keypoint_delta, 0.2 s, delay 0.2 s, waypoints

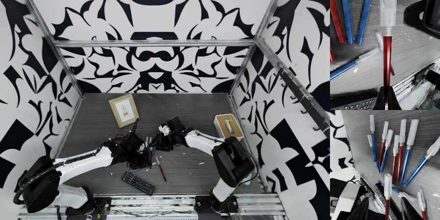R -48 789 381, -77 63 -3, 63 77 0, 45. L -70 804 288, 56 83 1, 83 -56 2, 7. Camera 885, 1 78 63, 100 -1 0

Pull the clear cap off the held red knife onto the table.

R478519505500503503509507502 L500500500494504500506496500
